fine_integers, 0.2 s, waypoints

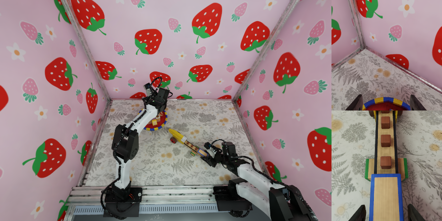R 213 -181 47, 46 58 -67, 78 -63 -1, 49. L 523 194 265, 75 55 -36, 60 -80 1, 56. Camera -114 86 904, 63 -2 -78, -2 -100 2
21255,-18132,4724,-23328,-11123,-10348,4935,52336,19405,26462,-22165,-7376,-15245,5582

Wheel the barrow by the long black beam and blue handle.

21285,-18105,4776,-23276,-11178,-10378,5016,52174,19533,26209,-22190,-7307,-15030,5674
